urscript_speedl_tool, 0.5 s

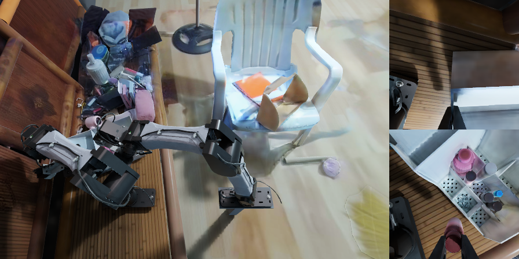R -268 719 302, -44 89 14, 30 -1 96, 18. L -413 730 259, -3 100 6, -42 -6 91, 3. Camera 856, 0 87 50, 100 0 0

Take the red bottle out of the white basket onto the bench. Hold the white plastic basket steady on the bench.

speedl(in_tool([-0.077, -0.030, 0.068, -0.01, -0.06, -0.01]), a=5) # right
rq_move(222) # right
speedl(in_tool([0.000, 0.000, 0.000, 0.00, 0.00, 0.00]), a=5) # left
rq_move(255) # left
